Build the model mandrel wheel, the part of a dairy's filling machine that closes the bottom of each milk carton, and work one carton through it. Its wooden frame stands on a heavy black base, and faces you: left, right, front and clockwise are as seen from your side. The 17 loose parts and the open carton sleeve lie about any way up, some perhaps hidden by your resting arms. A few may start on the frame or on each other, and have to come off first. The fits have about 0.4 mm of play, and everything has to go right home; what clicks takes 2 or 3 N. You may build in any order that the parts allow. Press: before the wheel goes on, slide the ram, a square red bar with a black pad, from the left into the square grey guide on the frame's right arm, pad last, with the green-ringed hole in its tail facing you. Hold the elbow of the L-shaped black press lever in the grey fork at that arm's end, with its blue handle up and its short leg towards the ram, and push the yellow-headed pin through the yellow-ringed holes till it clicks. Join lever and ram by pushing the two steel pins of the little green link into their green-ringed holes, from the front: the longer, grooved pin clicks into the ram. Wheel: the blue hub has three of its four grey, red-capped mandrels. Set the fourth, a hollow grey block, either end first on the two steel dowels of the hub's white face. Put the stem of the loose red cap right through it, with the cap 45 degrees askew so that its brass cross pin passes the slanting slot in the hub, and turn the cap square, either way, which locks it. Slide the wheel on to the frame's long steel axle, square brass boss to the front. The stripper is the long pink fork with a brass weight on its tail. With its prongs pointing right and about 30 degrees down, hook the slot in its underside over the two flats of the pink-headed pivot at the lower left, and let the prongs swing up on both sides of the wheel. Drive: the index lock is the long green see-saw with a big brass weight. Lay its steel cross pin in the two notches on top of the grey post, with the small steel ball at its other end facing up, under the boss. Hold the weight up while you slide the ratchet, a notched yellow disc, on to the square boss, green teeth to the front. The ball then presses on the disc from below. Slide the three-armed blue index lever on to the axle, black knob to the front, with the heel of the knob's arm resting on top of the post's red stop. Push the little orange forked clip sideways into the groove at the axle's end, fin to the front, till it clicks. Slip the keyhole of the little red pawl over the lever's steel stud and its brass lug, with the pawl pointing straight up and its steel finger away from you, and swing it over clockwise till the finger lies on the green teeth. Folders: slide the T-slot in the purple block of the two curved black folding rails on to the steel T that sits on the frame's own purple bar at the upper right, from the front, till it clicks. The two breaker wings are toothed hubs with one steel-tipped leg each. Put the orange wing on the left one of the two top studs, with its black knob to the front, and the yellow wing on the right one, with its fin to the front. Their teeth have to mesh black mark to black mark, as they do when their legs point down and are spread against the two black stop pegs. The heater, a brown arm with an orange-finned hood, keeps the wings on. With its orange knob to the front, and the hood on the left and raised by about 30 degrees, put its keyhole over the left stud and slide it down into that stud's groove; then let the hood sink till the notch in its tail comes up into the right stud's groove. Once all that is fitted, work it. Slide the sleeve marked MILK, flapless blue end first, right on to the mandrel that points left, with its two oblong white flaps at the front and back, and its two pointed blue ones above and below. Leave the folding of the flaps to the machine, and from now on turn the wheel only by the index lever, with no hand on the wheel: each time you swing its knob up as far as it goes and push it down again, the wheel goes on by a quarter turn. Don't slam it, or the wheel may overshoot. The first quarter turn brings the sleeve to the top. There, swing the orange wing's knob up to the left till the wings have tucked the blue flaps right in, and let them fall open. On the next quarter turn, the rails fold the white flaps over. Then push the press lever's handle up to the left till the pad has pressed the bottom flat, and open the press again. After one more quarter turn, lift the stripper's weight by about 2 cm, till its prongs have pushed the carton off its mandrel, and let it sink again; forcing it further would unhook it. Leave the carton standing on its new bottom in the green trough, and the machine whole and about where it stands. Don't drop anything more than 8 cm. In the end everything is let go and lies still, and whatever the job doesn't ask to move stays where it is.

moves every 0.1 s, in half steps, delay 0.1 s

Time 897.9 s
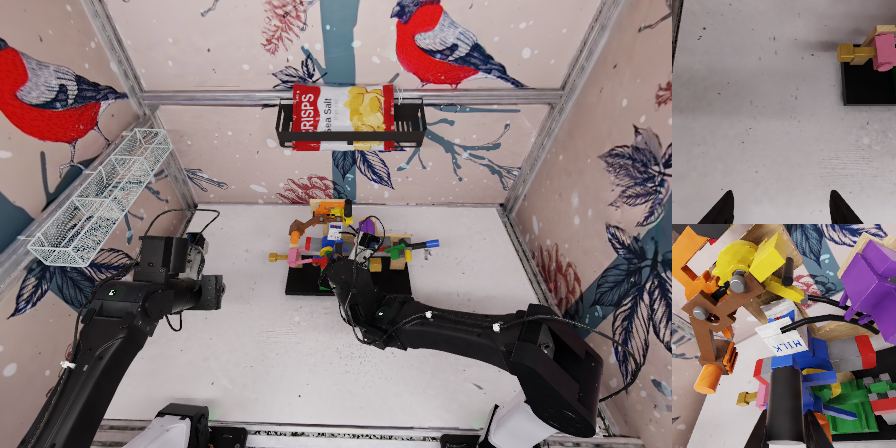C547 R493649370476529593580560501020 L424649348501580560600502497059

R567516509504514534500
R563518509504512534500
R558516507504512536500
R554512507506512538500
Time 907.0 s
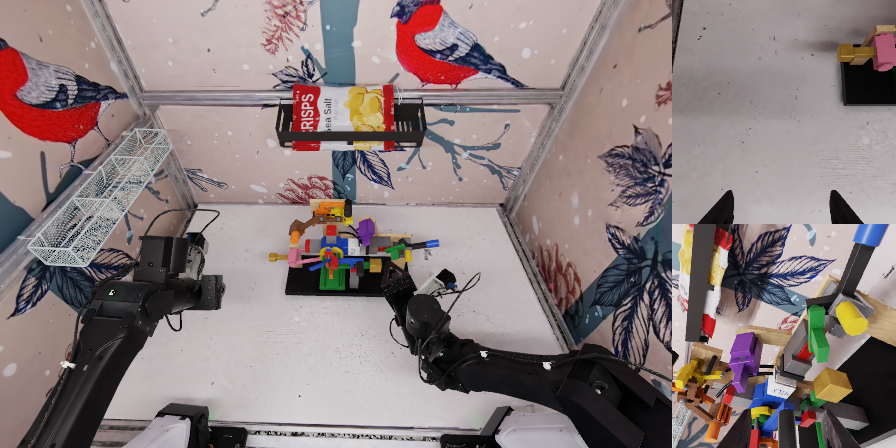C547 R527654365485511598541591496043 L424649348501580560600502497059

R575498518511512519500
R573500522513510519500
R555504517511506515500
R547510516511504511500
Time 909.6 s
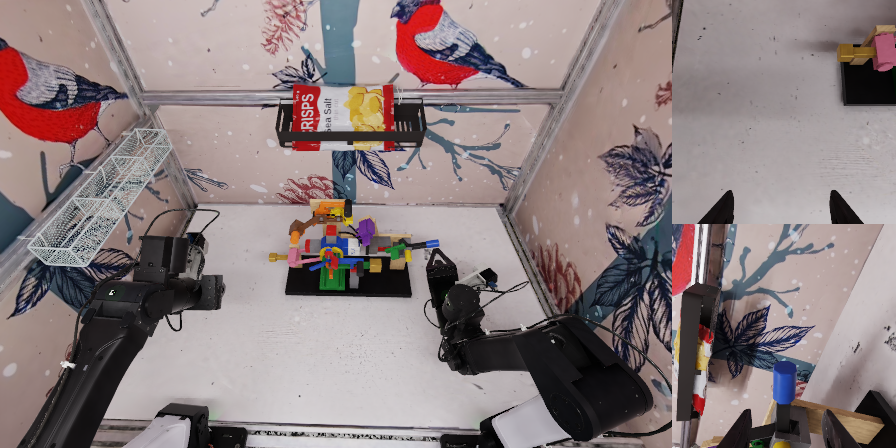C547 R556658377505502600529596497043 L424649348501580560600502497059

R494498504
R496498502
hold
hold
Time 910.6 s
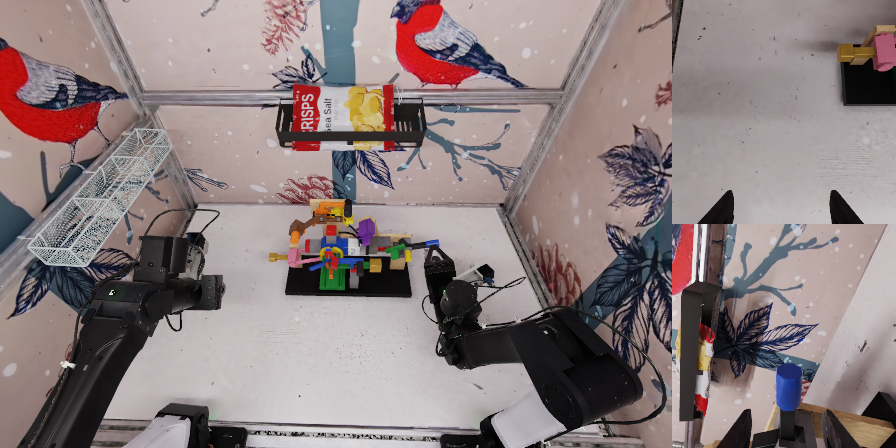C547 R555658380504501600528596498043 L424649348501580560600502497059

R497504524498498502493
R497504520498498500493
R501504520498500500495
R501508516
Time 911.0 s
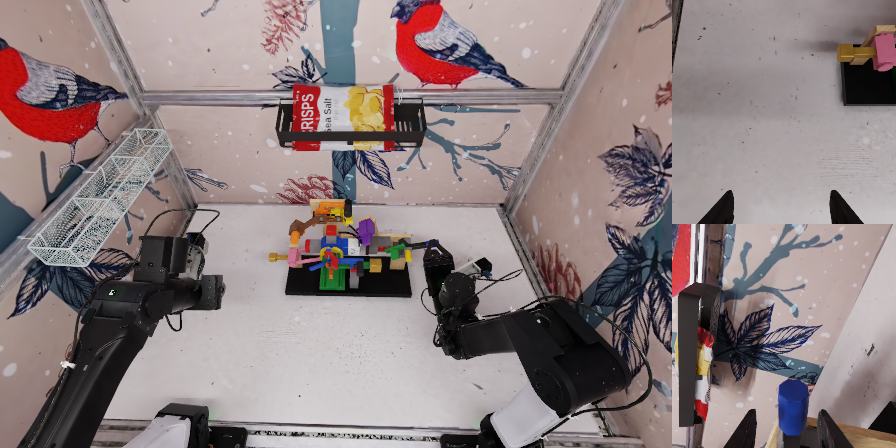C547 R555657385503500600527596499037 L424649348501580560600502497059

R501510516498500500483
R501508516498500500484
R501508514498500500491
R501502510
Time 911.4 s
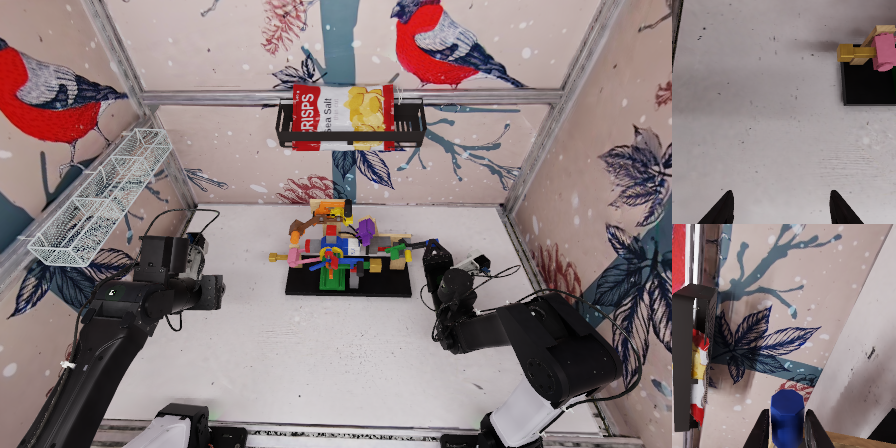C547 R556658387504501600527596498021 L424649348501580560600502497059

R498502504
hold
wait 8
R498502500497500488500
R494502500495500478500
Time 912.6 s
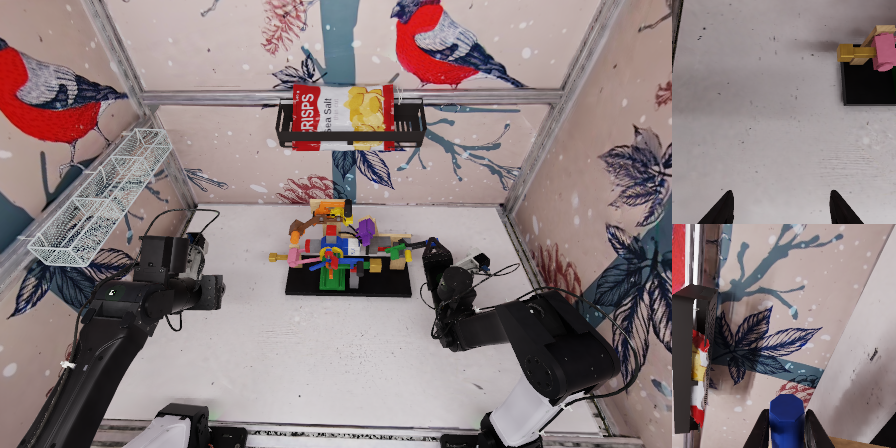C547 R556658388504500600527596499021 L424649348501580560600502497059

R492492500494500460500
R490482499495502446500
R486470497497502436500
R482464495496502430500
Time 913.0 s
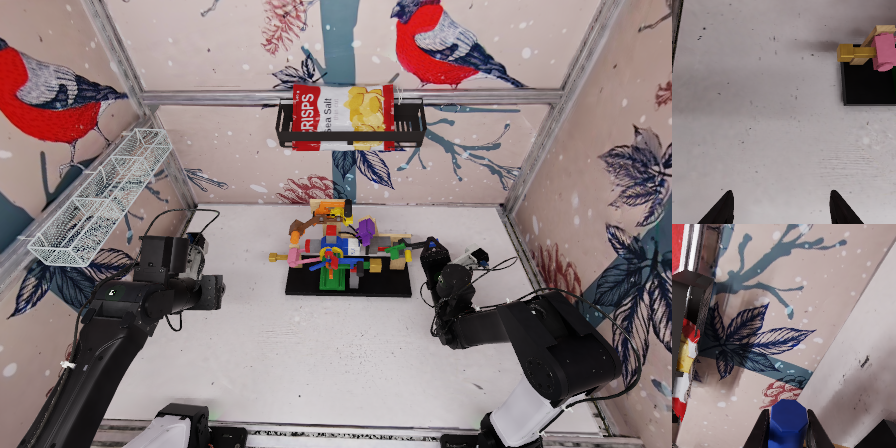C547 R555658389503503600541591496021 L424649348501580560600502497059

R482462495498502428500
R484462495498504426500
R482464495498506426500
R480466495498506426500
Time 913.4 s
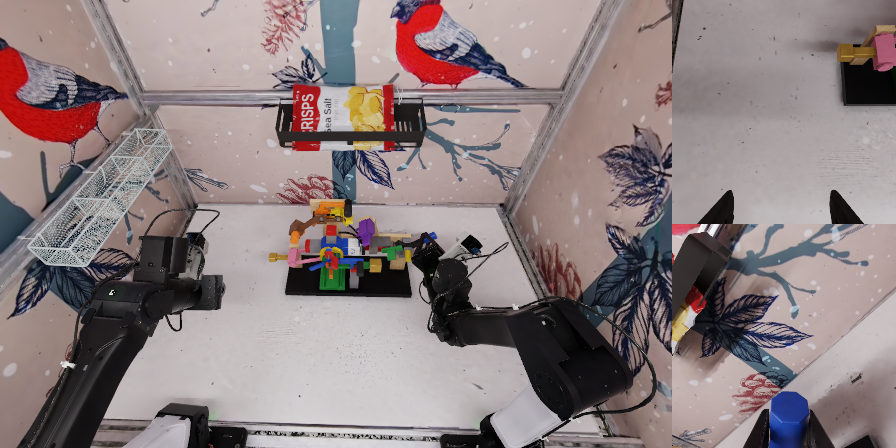C547 R551654389502503600568573496021 L424649348501580560600502497059

R478466493500506426500
R480468493500506426500
R478470493500506430500
R478470495501504436500
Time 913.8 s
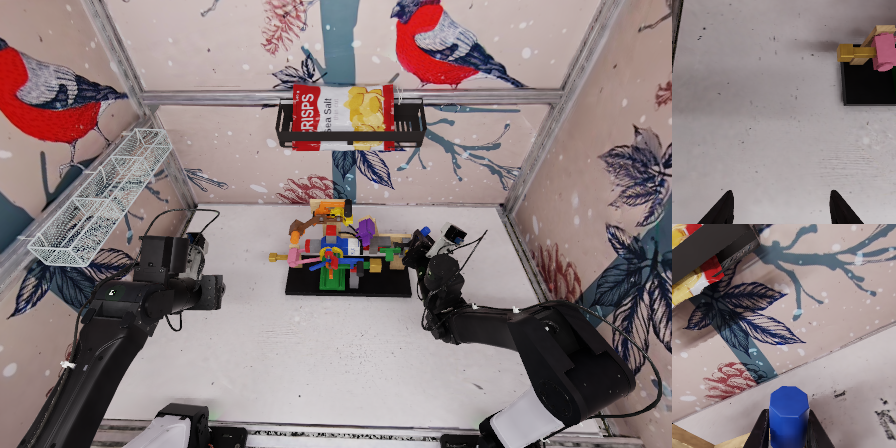C547 R546651389503503600589546496021 L424649348501580560600502497059

R484472495501504452500
R490476495502504464500
R494476494505502478500
R494476492505502488500
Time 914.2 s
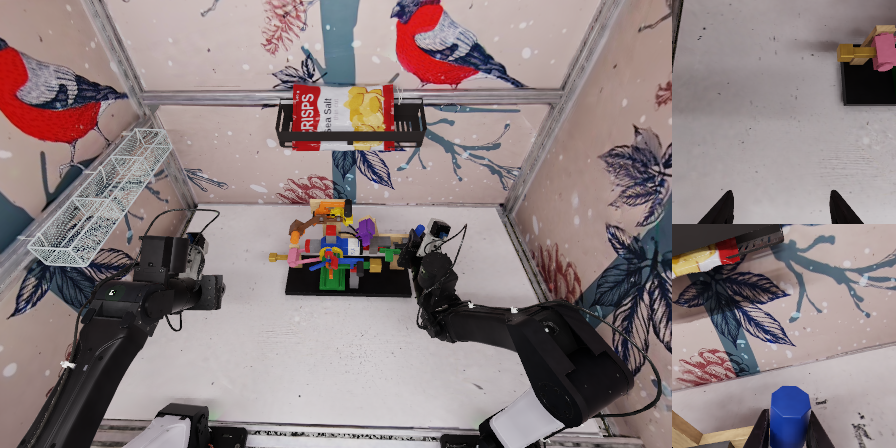C547 R544650389505504600597525494021 L424649348501580560600502497059

R494474494506500494500
R492474494506500496500
R492474494506498498500
R492474494508498500500
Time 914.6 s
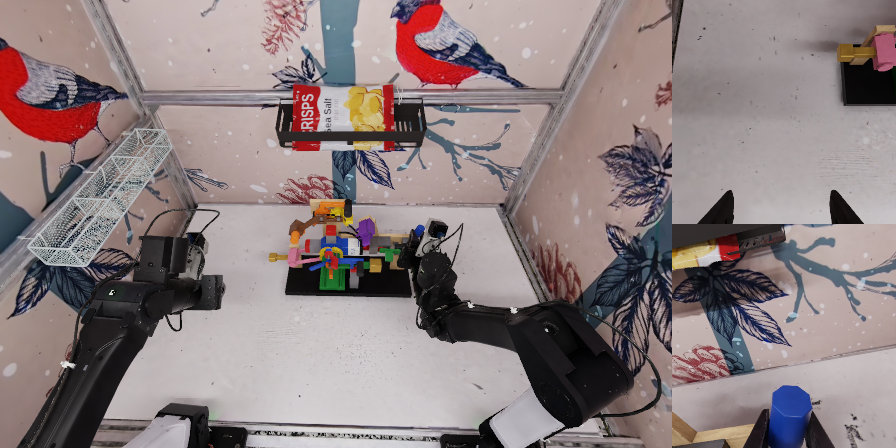C547 R544651389506504600598521493021 L424649348501580560600502497059

R492474494508498500500
R492474494508498500500
R492474494508498500500
R492474494508498500500
R492474494508498500500
R492474494508498500500
R492474494506498502500
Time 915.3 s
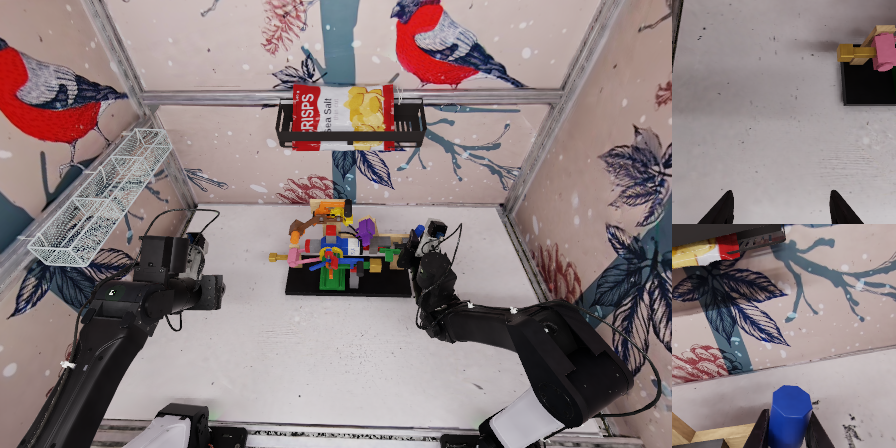C547 R544651389507504600598519493021 L424649348501580560600502497059

R492476494506496502500
R492476496506496504500
R492474496508496504500
R492474496508496504500
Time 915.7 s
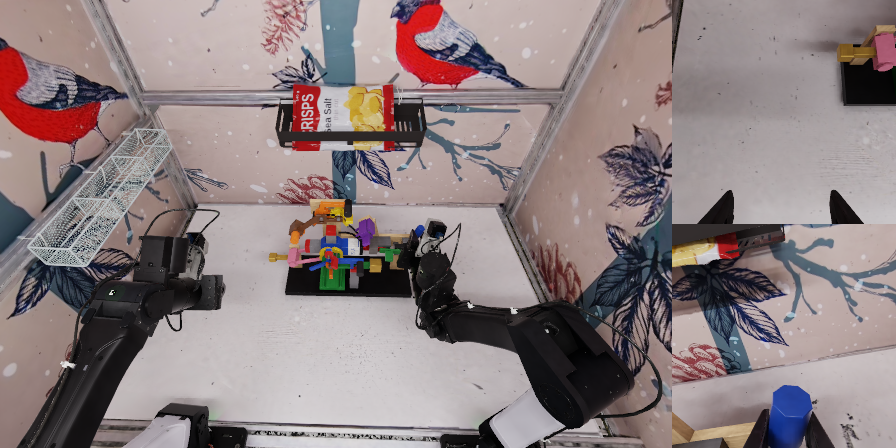C547 R544650389507505600598519492021 L424649348501580560600502497059

R492474496508496504500
R492474496508496504500
R492474496508496504500
R492476496508496504500
R492476496508496504500
R492476496508496504500
R492476496508496504500
R492476496508496504500
R498484498507496514500
R506490500505496526500
R514488499509496548500
R522488497511494563500
R534500498510494578500
R542516498506496584500
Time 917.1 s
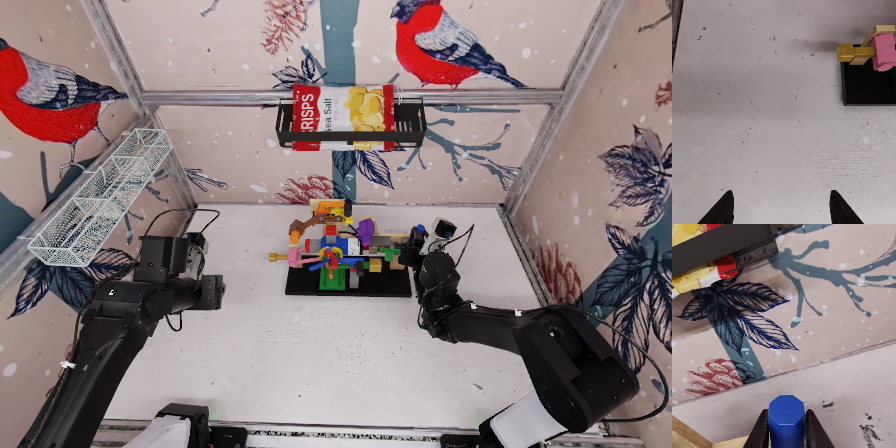C547 R545648389505501600593537495021 L424649348501580560600502497059

R544530500505496588500
R544534500505496592500
R542538500505498594500
R540542502505498596500
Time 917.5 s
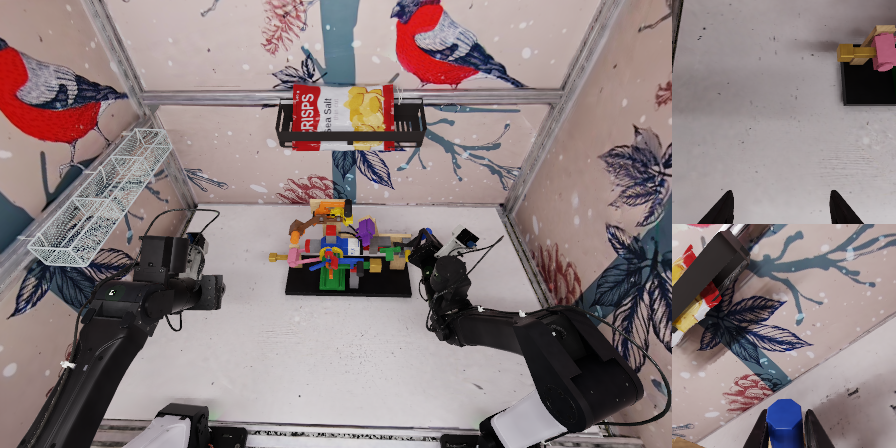C547 R550650388503501600572569497021 L424649348501580560600502497059

R536546502503500592500
R530550502503498586500
R524548501502500568500
R520544501499500552500
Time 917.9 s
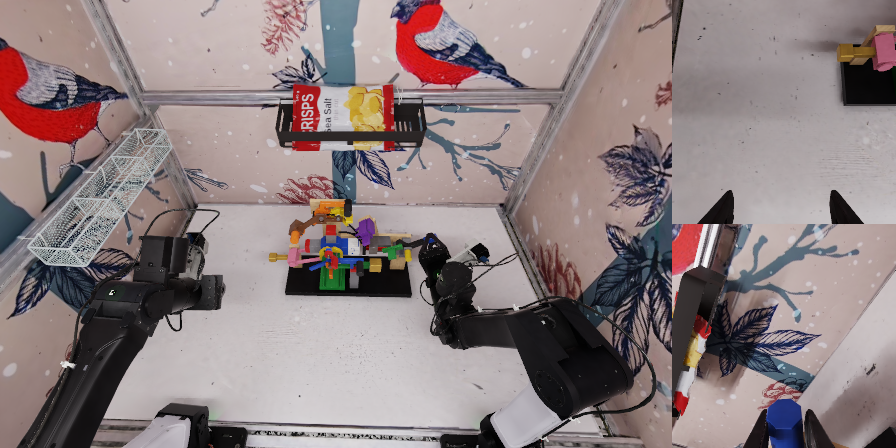C547 R554654388504500600542591498021 L424649348501580560600502497059

R514536501498500534500
R512530501497498522500
R510526501497498516500
R508524502497498512500
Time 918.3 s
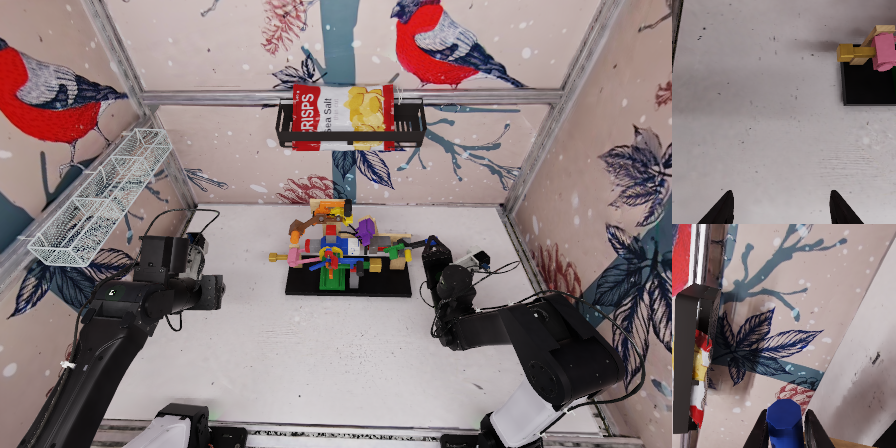C547 R555656388505500600529596499021 L424649348501580560600502497059

R508524502497500510500
R508524502497500510500
R508524502497500510500
R508524502497500510500
R508524502497500510500
R508524502497500510500
R508522500496500508500
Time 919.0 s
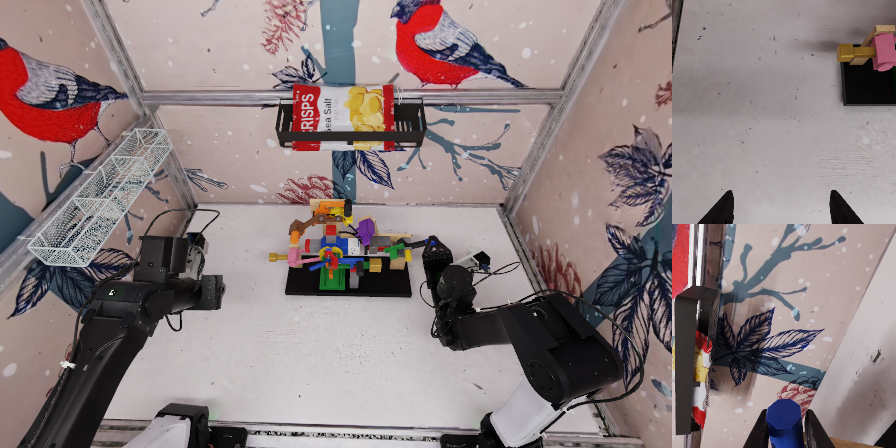C547 R556657388504500600526596499021 L424649348501580560600502497059

R506520500
R506518500
R506516500
R506516500
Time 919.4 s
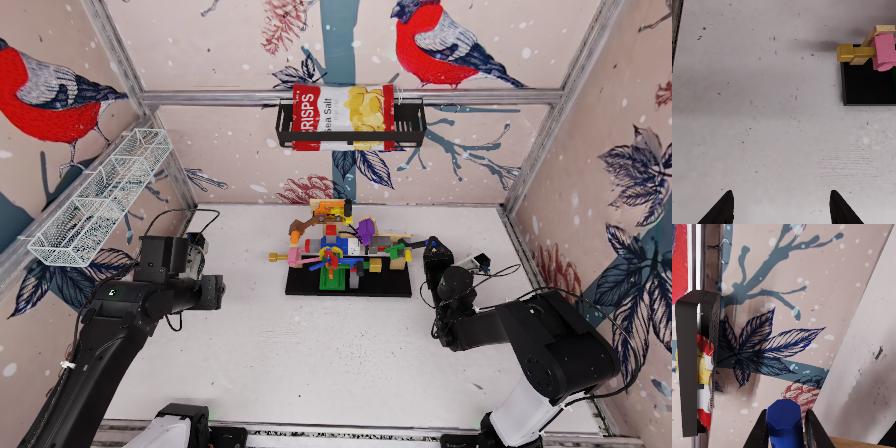C547 R556657388504499600523597500021 L424649348501580560600502497059

R506516500
R504516500
R506516500
R506516500
R506516500
R506516500496502496500
R506516500
R504514500496502496500
R506514500494502496500
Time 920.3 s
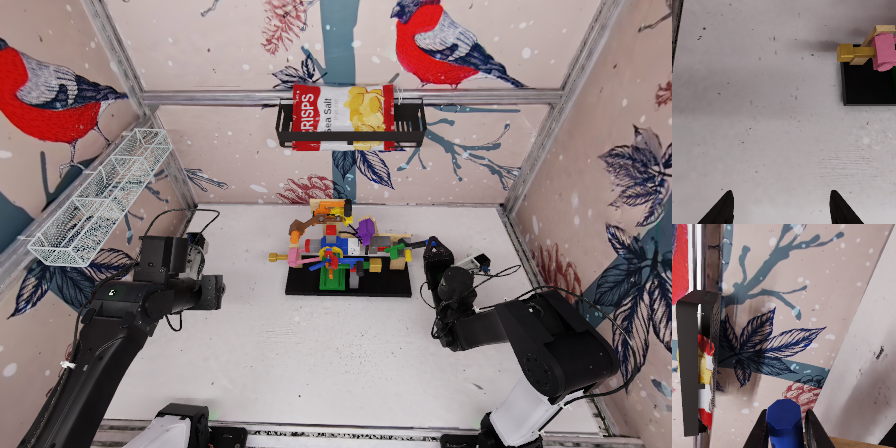C547 R556657388504499600522598500021 L424649348501580560600502497059

R506514500494502496500
R502510500493502490500
R502506500495502486500
R502506498495502484523
R504506496493504480523
R505512478491506482514
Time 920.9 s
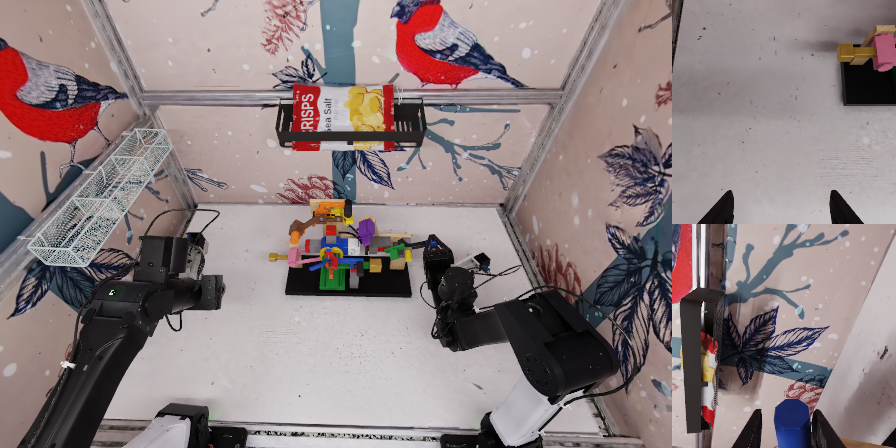C547 R555656388502497600523597502037 L424649348501580560600502497059

R506518462489508485500
R503530440483506483500
R500540430479508483500
R482542431475504479500
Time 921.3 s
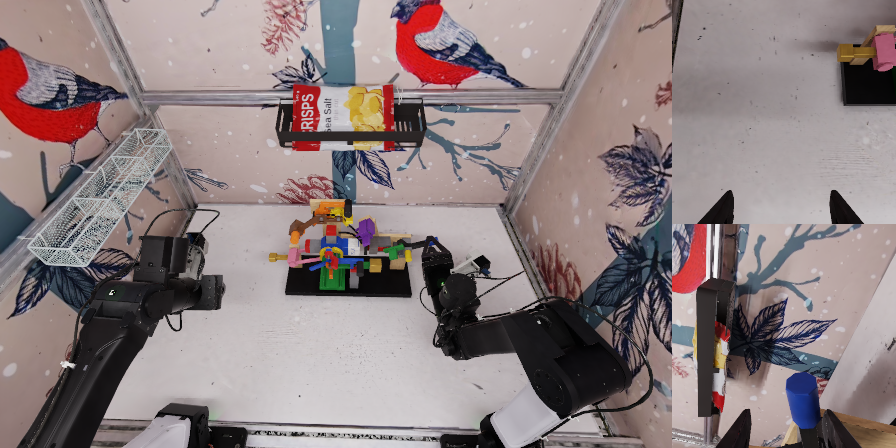C547 R552654382498495600524597506044 L424649348501580560600502497059

R469550436469502476500
R459554440464500472500
R459560442462500468500
R451566445464500464500
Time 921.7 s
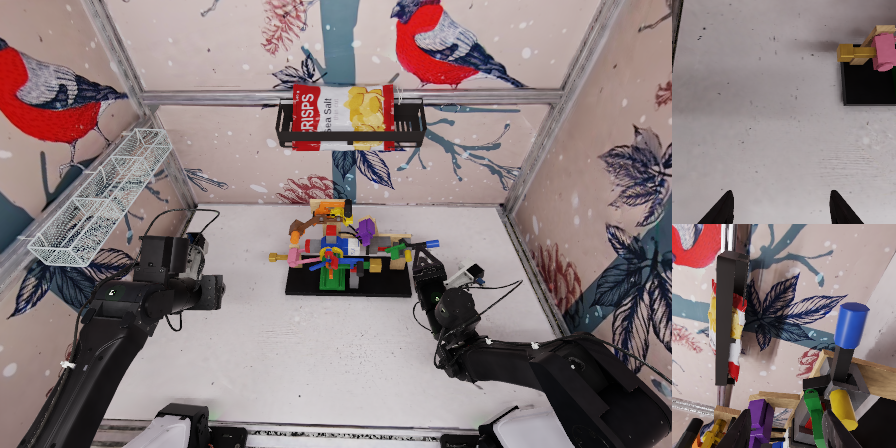C547 R542650371489495599524597507044 L424649348501580560600502497059

R441574447464498460500
R417582450466494454500
R399578453469492452500
R402564473478494455500
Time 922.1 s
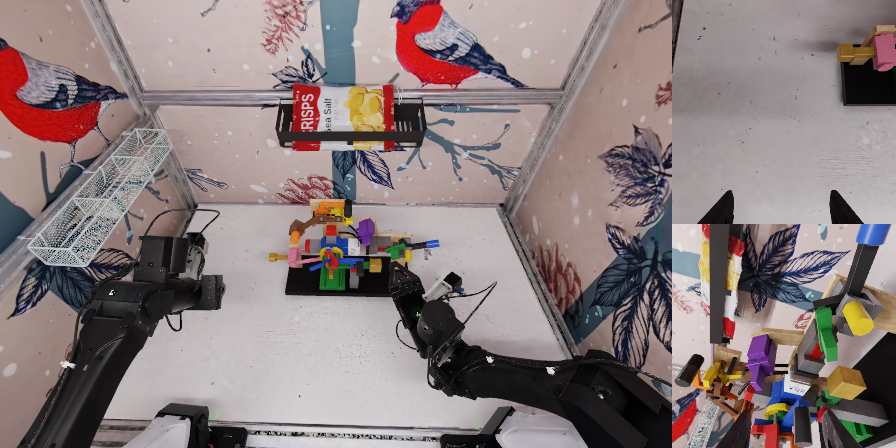C547 R524652361475505597531595503044 L424649348501580560600502497059

R413562491484496457500
R463560516486506461500
R495556528488512465500
R517544527490516470500
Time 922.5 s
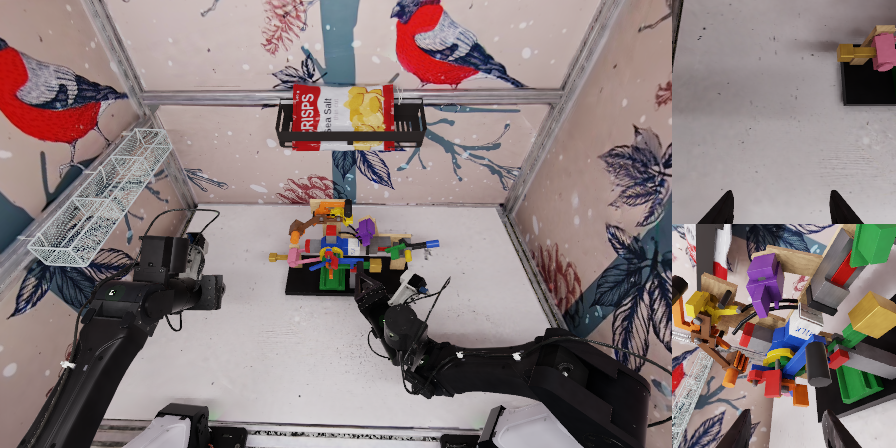C547 R507656359466511593539592503044 L424649348501580560600502497059

R523540517491514472500
R527538513493514474500
R529538513493514474500
R529538511493514474500
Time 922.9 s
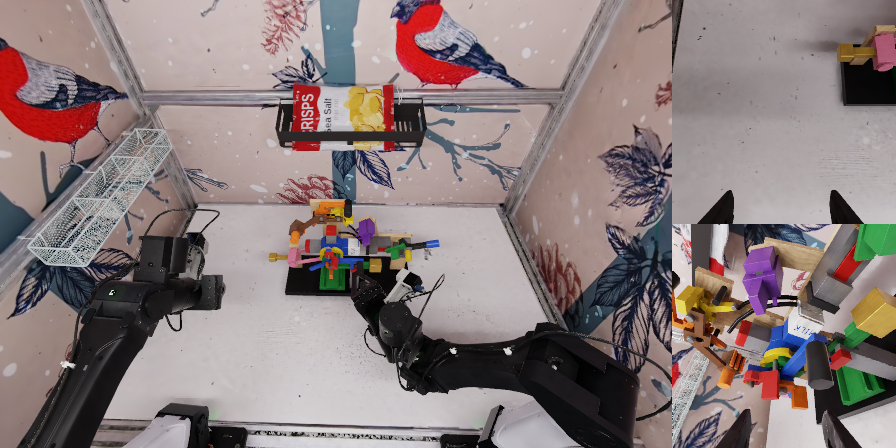C547 R506657360466512593540592503044 L424649348501580560600502497059

R529536511493514474500
R529536511493514474500
R529536511493514474500
R529536511493514474500
R529536511493514474500
R524536509491512476500
R518532505491508480500
R510524501493506486500
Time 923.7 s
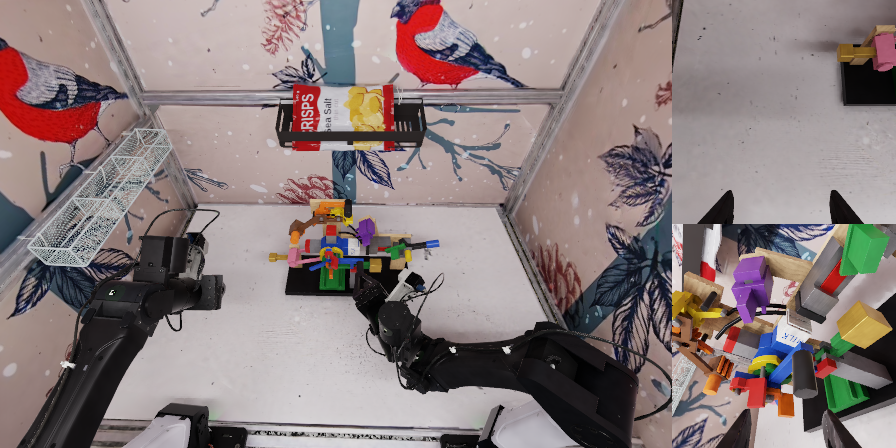C547 R508659361471515595546589500044 L424649348501580560600502497059

R506516502495504490500
R504514502496502494500
R502512500496502494500
R502512500496502494500
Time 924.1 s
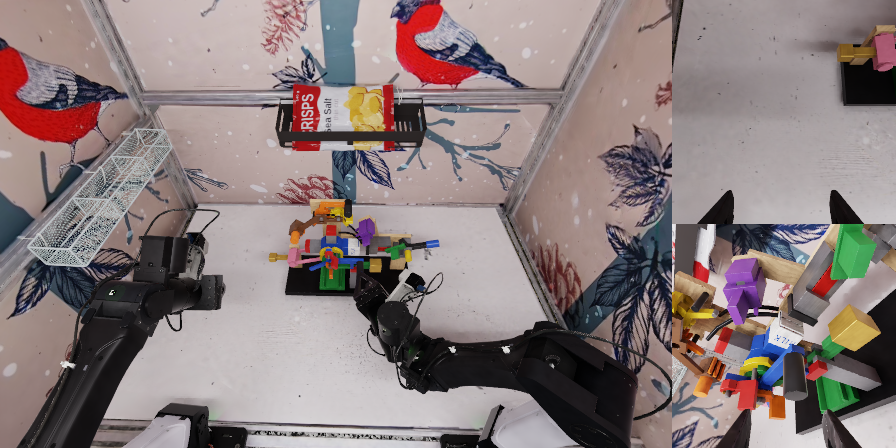C547 R509660361473516595548588499044 L424649348501580560600502497059

R502512500496502494500
R502512500496500494500
R502512500496500494500
R500512500496500496500
R500510500
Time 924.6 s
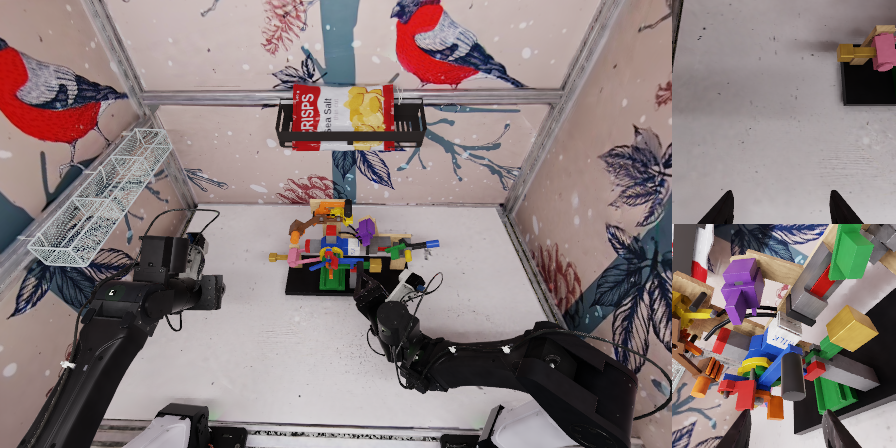C547 R509660361473517595549587498044 L424649348501580560600502497059

R500508500
R500508500
R500506500
R500508500
R500508500
R500506500
R502506500
R500506500
R500506500
R502506500
R502506500
R502506500
R502506500
R502506500
R500506500
hold
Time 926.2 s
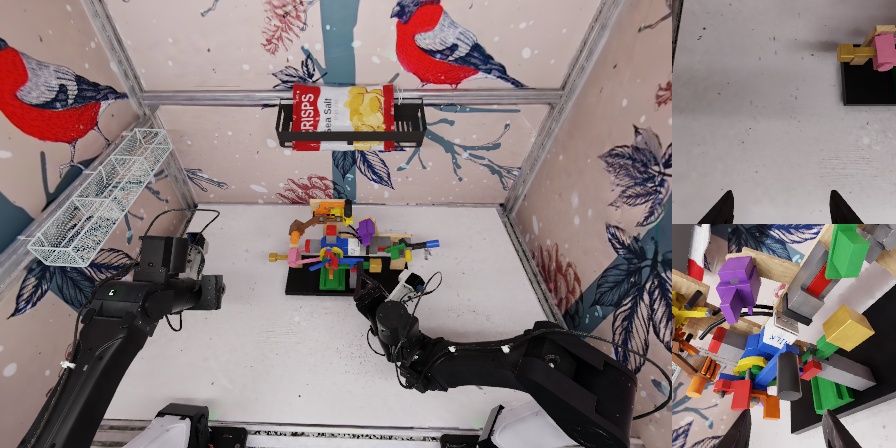C547 R509661362474518595550587497044 L424649348501580560600502497059

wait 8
R496500506
R493500512
R491504524
R492506530
